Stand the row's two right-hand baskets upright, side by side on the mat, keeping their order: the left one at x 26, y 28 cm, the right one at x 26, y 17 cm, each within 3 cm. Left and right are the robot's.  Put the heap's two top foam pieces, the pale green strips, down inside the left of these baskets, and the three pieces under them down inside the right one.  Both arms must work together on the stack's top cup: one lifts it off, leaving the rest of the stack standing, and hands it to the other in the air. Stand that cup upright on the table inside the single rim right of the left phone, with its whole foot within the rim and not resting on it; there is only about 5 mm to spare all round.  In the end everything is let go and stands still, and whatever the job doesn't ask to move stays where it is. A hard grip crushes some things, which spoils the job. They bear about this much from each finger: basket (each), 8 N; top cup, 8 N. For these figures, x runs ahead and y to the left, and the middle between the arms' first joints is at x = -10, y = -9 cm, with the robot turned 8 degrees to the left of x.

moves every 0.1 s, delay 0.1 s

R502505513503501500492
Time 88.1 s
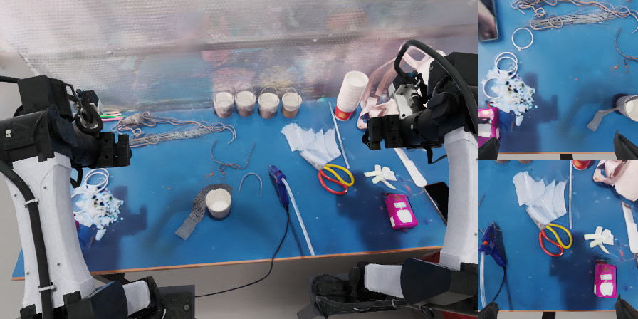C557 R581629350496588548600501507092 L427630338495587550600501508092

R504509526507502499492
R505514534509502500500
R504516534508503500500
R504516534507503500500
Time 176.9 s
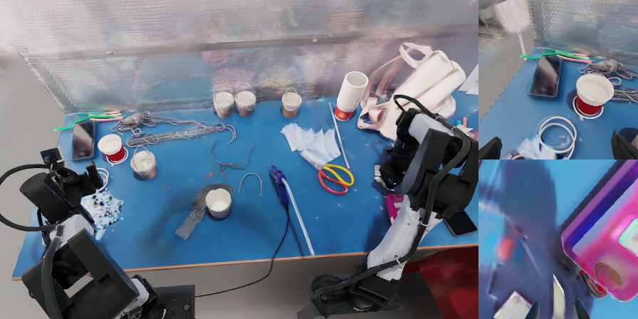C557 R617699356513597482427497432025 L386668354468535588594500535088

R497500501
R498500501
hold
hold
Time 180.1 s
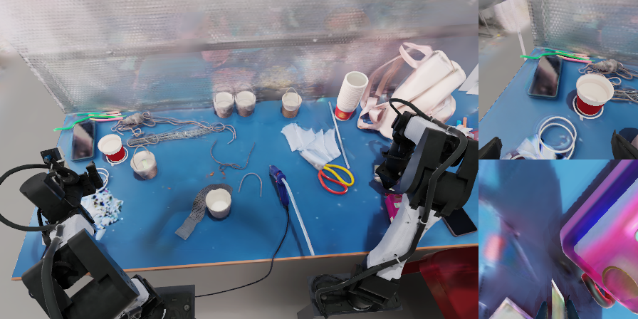C557 R617703357513598483426497432012 L386668354468535588594500535088

R506477506
R506478507
R506481507
R504488503
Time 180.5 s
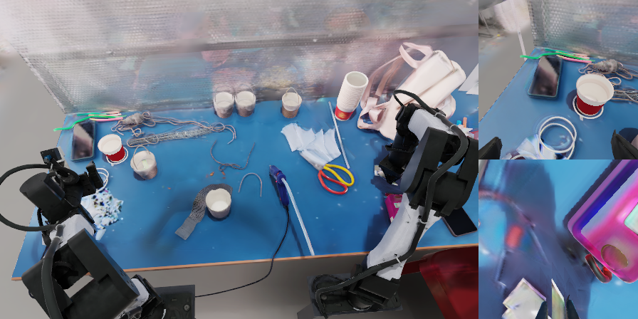C557 R617697359513598482426497432012 L386668354468535588594500535088

R504493502
R503497499
R503497500
R503497499
R503497499
R503497499
R503497500
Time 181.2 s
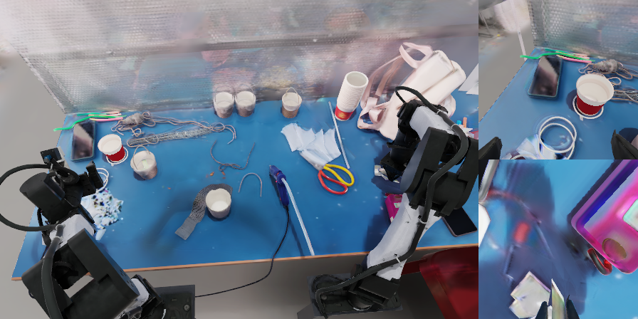C557 R618695360513598483426498432012 L386668354468535588594500535088

R502498500
hold
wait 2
R491490507502494497500
R481482514503488494500
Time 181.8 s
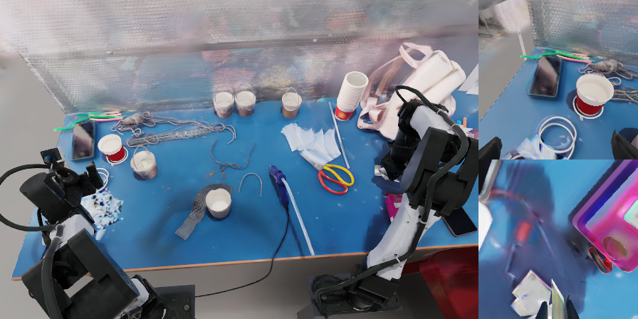C557 R618695360513598483427498432012 L386668354468535588594500535088

R475475520505483491500
R473469523507479488500
R477467522508478486500
R480470520507478485500
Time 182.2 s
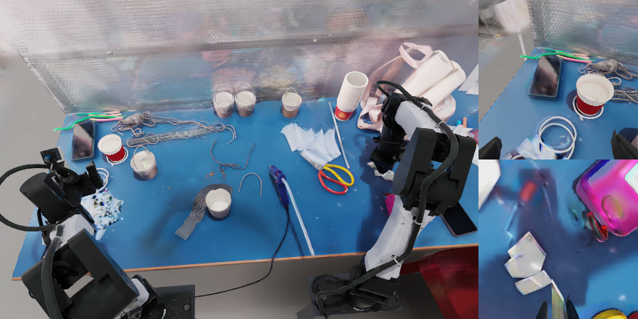C557 R609691366520597489440503420012 L386668354468535588594500535088

R480475518506478484500
R479479516505478484500
R479479514504479483500
R480478514504479482500
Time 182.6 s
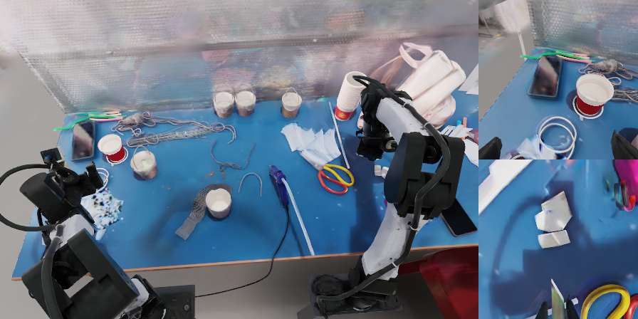C557 R601685374533594503461516409012 L386668354468535588594500535088

R481478515505479481500
R482478515505479481500
R482478514504480480500
R481478514504480480500
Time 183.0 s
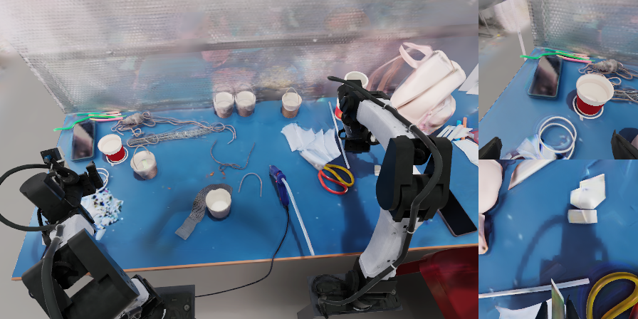C557 R593681381544588517486525404012 L386668354468535588594500535088

R481478514504481479500
R481478514504481479500
R481478514504482478500
R480478514504482477500
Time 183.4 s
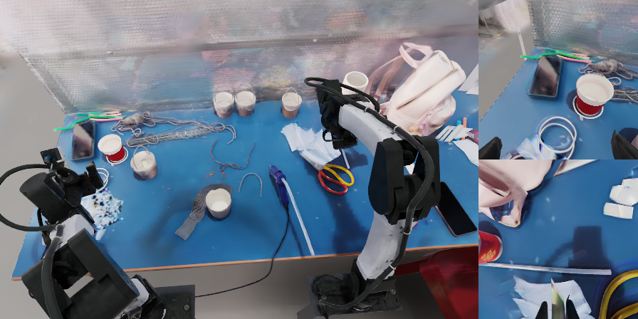C557 R584678388553579532512530405012 L386668354468535588594500535088

R479478514504483476500
R479479514504484476500
R479481514503485475500
R478484514502486474500
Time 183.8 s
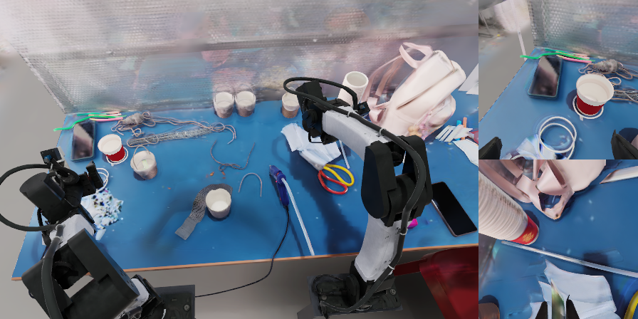C557 R575672396559565549535534413012 L386668354468535588594500535088

R477488514501487472500
R476493515500488471500
R475498514498490470500
R474499514497491470500
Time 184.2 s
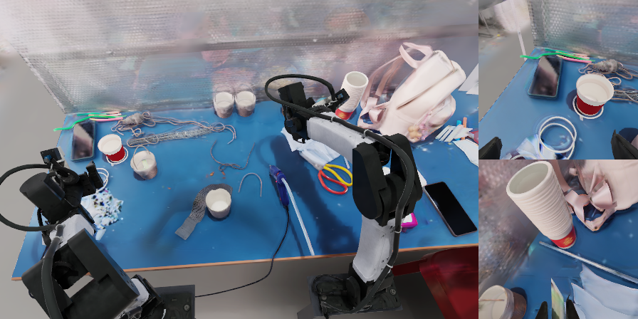C557 R565666404562546564555533423012 L386668354468535588594500535088

R473499514497493470500
R472499513497495470500
R472500513496497471500
R471499514496499472500
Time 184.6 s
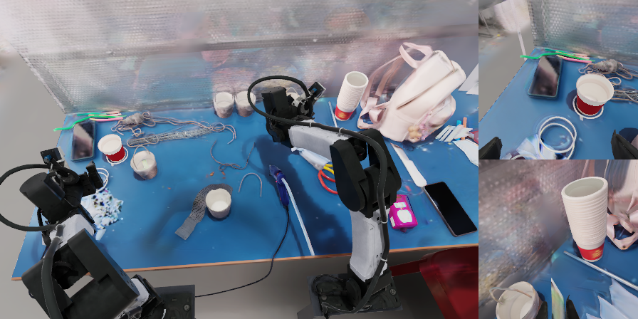C557 R554664412563526573569523432012 L386668354468535588594500535088

R470496516496500475500
R472496514495501478500
R478498509494502482500
R482500507495502485500
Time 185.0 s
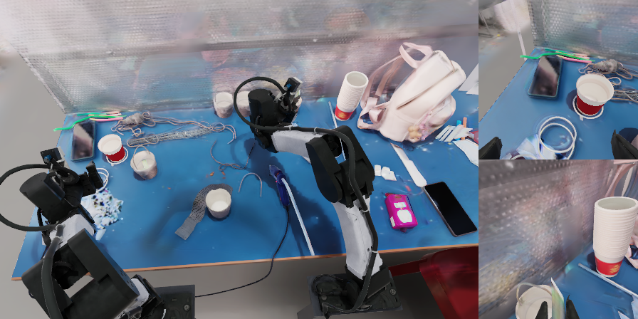C557 R544664419565511575574510434012 L386668354468535588594500535088

R484500506496502489500
R484501506496502490500
R484501504498502493500
R485502503498501494500
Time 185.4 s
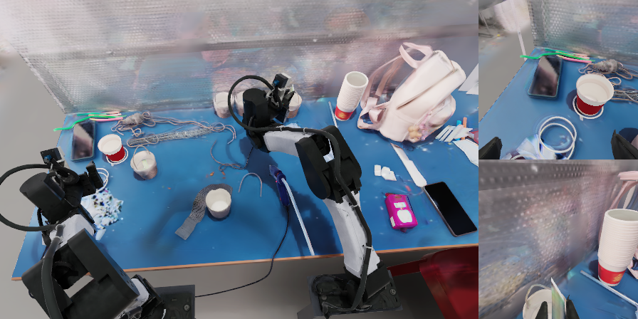C557 R540663423567505574574501433012 L386668354468535588594500535088

R489502500498501496500
R490502500499501496500
R489501501
R487503502499500497500
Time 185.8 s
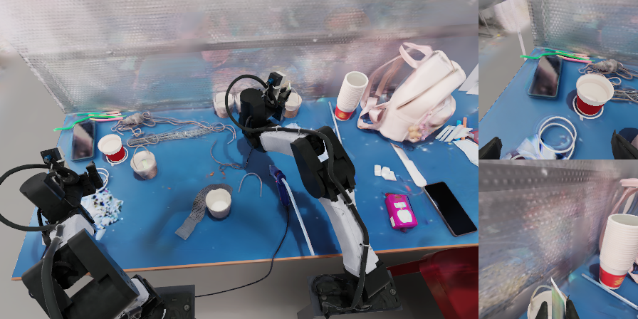C557 R538662424568502573573498432012 L386668354468535588594500535088

R486504502499500497500
R488503500
R491503499
R493503498
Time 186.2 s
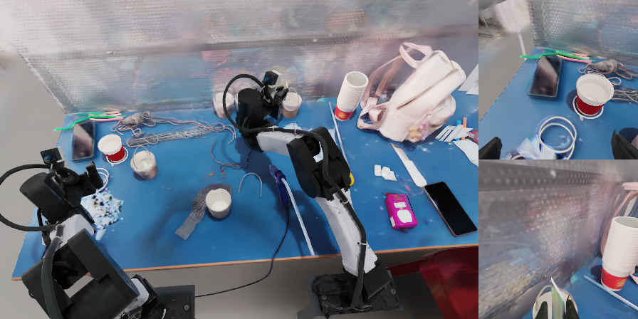C557 R536663425568501573573495432012 L386668354468535588594500535088

R493502498
R493503498
R494503498
R494503498
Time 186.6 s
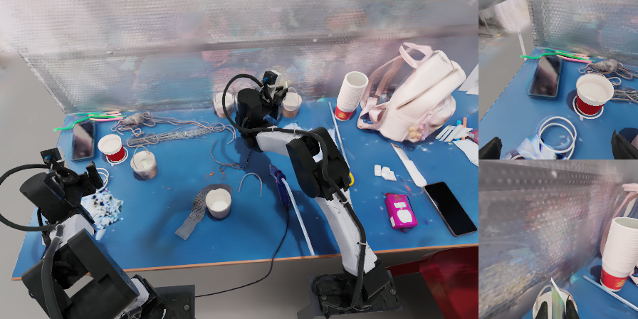C557 R536663425568501573573495432012 L386668354468535588594500535088

R496502498
hold
hold
hold
